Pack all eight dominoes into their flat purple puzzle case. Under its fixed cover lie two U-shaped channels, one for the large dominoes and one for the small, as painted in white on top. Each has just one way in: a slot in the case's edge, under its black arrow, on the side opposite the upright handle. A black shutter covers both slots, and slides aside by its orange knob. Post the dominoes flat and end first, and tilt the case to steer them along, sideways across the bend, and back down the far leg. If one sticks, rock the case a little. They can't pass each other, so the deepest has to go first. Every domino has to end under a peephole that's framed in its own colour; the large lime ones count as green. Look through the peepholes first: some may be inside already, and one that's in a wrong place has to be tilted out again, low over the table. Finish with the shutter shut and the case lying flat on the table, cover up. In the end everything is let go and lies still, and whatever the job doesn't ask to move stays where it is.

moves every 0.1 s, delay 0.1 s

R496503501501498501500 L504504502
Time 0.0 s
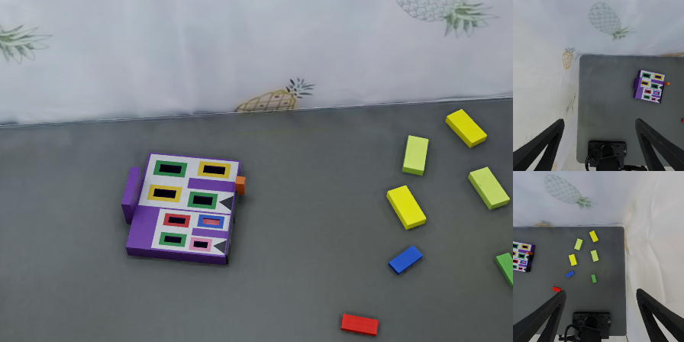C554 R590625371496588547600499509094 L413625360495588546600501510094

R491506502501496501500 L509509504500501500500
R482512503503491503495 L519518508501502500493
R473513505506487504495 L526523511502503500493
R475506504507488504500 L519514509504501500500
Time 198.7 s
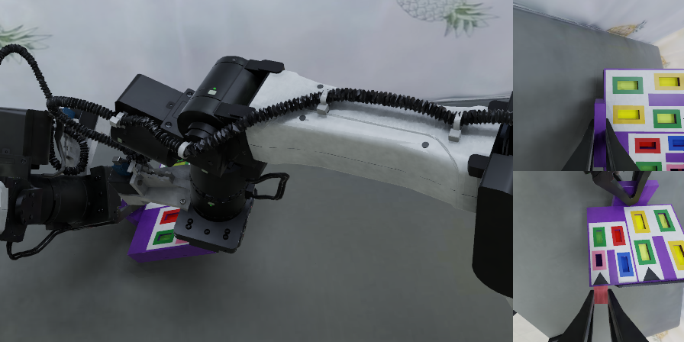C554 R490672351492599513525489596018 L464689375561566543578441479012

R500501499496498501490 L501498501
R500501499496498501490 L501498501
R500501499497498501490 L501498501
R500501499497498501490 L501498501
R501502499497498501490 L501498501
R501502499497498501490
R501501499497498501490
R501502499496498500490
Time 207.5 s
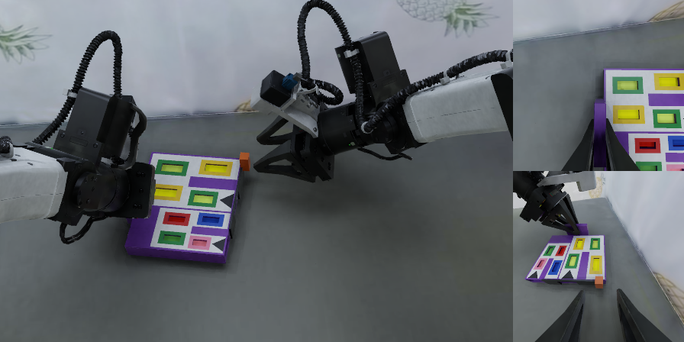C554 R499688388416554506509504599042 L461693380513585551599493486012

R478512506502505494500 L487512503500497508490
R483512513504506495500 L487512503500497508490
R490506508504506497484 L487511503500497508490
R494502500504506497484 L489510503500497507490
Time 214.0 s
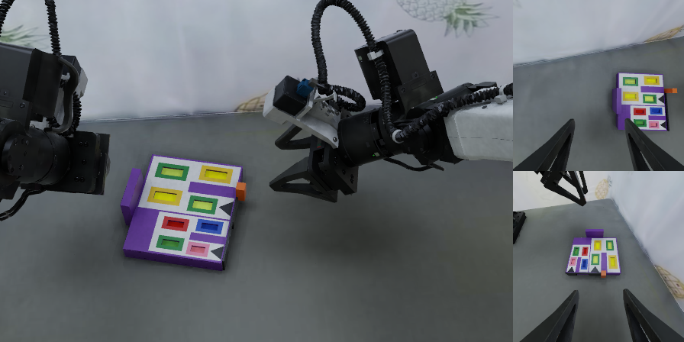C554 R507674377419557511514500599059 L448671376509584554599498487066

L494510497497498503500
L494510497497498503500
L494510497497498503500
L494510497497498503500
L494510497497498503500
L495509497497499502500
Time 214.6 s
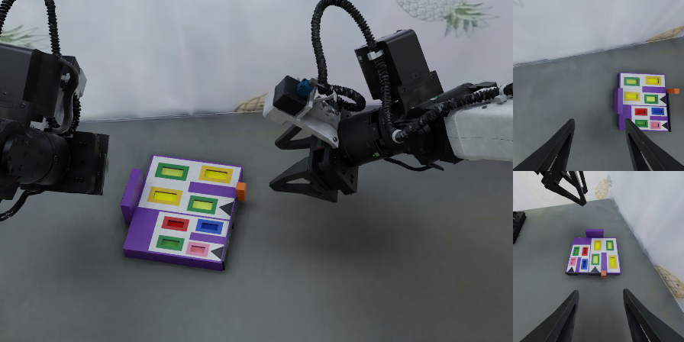C554 R507674377419557511514500599059 L447672376507584553599499488066

L496507498497499501500
L498504499
L499502500
hold
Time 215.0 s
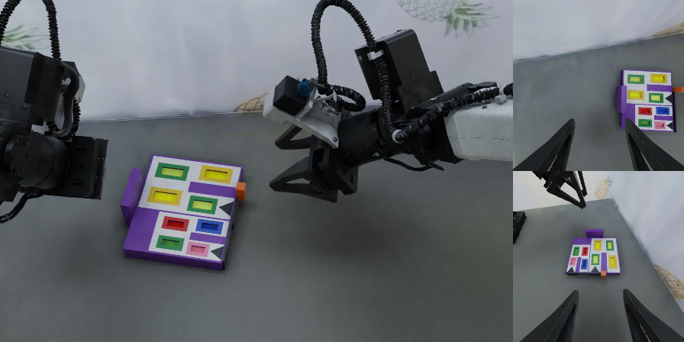C554 R507674377419557511514500599059 L446673376506585552599499489066

hold
hold
hold
hold
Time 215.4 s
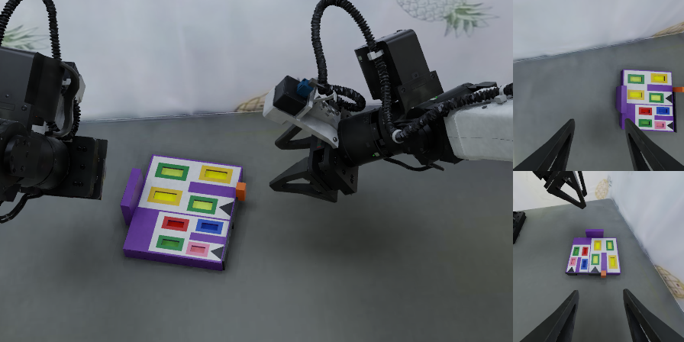C554 R507674377419557511514500599059 L446674376506585552599499489066

done
